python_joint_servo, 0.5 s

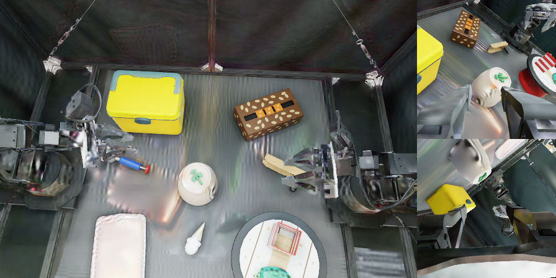R joints 0 -61 69 -1 11 38, 1 -202 222, 1 94 -35, -79 22 57, 59. L joints 5 -50 60 21 19 -54, 44 180 234, 18 -86 -47, -80 -41 44, 37. Camera -189 -24 871, 37 2 -93, 6 -100 0
right.servo_j([-0.005, -1.068, 1.208, -0.020, 0.189, 0.663])
right.gripper.move(0.059)
left.servo_j([0.090, -0.878, 1.049, 0.374, 0.337, -0.936])
left.gripper.move(0.037)

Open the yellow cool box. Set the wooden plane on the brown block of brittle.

right.servo_j([0.078, -1.022, 1.165, -0.305, 0.441, 1.276])
right.gripper.move(0.053)
left.servo_j([-0.024, -0.685, 0.920, 0.621, 0.671, -1.432])
left.gripper.move(0.022)
